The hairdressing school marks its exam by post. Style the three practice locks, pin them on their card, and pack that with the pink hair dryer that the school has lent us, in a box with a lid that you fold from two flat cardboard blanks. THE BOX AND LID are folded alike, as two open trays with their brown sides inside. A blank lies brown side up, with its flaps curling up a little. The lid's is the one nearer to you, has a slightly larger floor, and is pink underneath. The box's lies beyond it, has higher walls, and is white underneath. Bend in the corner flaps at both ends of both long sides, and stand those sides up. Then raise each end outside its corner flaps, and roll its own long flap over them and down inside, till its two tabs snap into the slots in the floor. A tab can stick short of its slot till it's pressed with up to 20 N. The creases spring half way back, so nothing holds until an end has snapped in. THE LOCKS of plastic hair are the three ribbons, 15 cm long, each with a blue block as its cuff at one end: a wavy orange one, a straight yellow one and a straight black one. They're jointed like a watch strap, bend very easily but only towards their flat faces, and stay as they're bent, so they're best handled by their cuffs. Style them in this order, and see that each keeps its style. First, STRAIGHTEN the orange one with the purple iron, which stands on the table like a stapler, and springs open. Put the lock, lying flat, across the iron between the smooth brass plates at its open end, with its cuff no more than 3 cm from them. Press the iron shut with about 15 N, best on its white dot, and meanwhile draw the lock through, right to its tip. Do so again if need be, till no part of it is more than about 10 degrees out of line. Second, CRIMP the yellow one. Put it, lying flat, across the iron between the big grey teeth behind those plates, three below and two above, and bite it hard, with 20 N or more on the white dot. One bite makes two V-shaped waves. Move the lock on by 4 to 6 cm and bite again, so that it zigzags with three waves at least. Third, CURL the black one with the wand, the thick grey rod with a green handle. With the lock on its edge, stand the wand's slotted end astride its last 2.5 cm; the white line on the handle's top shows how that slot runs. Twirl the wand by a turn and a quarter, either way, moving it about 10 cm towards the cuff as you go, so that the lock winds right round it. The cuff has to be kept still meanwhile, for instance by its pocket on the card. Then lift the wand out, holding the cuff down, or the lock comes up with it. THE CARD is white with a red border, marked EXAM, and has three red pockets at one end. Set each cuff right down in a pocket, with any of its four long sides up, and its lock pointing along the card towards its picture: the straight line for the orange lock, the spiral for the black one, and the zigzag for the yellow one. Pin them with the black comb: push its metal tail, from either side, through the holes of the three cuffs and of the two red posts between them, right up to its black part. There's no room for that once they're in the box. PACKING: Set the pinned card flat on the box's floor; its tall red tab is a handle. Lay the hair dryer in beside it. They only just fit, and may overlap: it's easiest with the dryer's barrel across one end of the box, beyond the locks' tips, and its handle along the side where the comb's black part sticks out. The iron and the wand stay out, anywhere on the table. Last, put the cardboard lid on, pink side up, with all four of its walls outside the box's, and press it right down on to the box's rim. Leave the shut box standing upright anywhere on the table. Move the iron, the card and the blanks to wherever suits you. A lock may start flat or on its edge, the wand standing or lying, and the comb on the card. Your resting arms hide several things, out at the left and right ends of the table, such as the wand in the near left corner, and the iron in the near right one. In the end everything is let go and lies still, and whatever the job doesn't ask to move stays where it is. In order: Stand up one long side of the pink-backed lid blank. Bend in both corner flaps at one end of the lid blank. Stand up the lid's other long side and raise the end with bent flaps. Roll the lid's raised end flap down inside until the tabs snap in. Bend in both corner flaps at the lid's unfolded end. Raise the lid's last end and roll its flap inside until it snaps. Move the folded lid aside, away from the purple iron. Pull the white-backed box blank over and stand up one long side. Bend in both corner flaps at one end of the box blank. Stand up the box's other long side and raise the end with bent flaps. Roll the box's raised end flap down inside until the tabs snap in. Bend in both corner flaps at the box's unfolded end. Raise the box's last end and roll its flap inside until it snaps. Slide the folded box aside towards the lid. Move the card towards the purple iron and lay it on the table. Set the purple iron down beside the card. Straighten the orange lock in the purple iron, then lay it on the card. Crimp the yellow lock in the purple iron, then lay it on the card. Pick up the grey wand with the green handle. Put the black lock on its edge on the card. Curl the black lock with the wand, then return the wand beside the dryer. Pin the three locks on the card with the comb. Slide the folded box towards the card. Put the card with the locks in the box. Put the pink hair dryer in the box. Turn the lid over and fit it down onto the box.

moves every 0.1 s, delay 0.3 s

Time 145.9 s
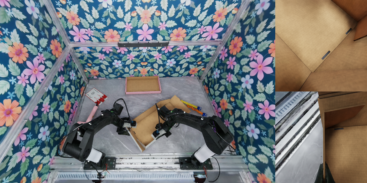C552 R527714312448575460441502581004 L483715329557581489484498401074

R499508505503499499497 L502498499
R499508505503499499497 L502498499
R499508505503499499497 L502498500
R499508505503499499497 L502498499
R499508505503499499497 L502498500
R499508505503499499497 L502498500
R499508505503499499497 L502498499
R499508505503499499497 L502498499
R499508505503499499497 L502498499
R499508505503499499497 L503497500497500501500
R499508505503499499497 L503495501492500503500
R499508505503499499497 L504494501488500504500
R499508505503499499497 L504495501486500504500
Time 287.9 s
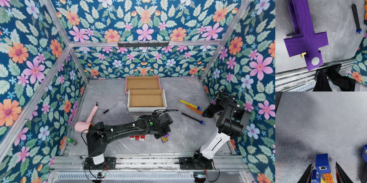C552 R630724362485598516424499435041 L542694317551585515581447524000

R497502500
R497502500
R497502500
R496502500
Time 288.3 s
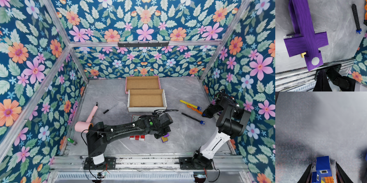C552 R630725363485598516424499435041 L542694317551585515581447524000

R496502500
R497502500
R497502499
R497502499
R497502499
R497502499
R497501499499499500460
R497501499500499500460
R498501499500499500479
R498501499499499500480
R498501499499499500480
R498501498
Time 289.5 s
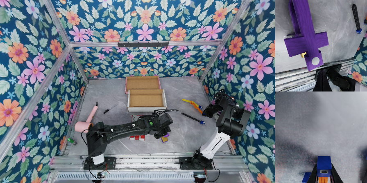C552 R630725363485598516424499435021 L542694317551585515581447524000

R498501498
R498501498
R498501498
R498501498
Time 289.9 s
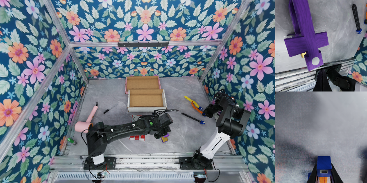C552 R630725363486598516424500435021 L542694317551585515581447524000

R498501498
R498501498
R498501498
R498501498
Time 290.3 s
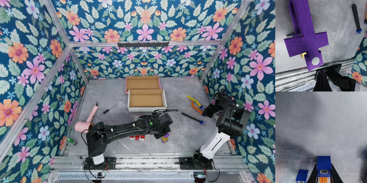C552 R630725363486598516424500435021 L542694317551585515581447524000

R498501498
R498501498
R498501498
R498501498
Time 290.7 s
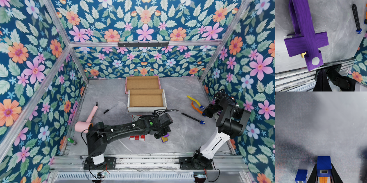C552 R630725363486598516425500434021 L542694317551585515581447524000

R492498495500494500490
R486496491500489500490
R480486488500487500490
R476476486500488501490
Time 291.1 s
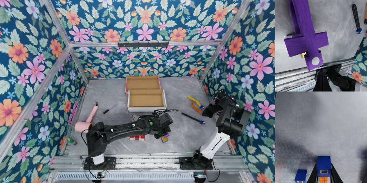C552 R630725363486598516425500433021 L542694317551585515581447524000

R478463488500491501490
R484451492503493500490
R492440497505496499490
R498433502506498499490
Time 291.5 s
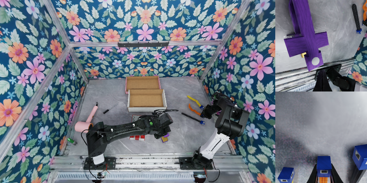C552 R623723359483598510435496424021 L542694317551585515581447524000

R499433503506497499490
R495437498504495499490
R488451488503491500490
R483462483502487500490
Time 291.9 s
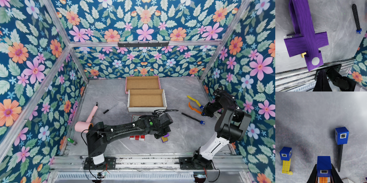C552 R621707358483598510438498421021 L542694317551585515581447524000

R478473479503482499490
R476480478503478499490
R475485475504476499490
R475488475504474499490
